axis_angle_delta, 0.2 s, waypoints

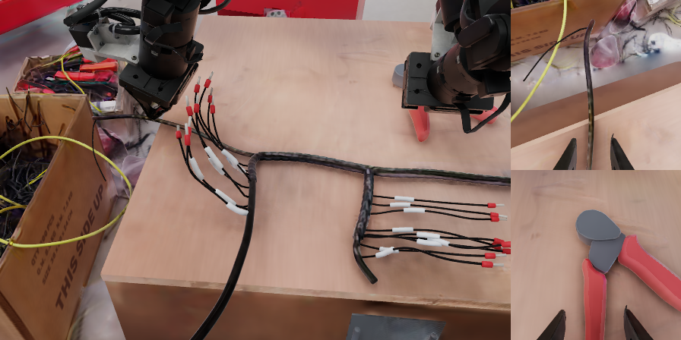R 496 -192 45, 72 -5 -70, -7 -100 0, 48. L 465 175 43, 34 28 -90, 92 -31 25, 28. Camera -38 25 379, 74 3 -67, 4 -100 0

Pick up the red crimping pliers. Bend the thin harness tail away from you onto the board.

right position: 0.4 0.0 -0.4; rotation: 0.42 -0.41 0.81 0.2; gripper: 4.8
left position: 0.1 0.0 -0.3; rotation: -0.85 -0.48 -0.23 0.3; gripper: 2.6
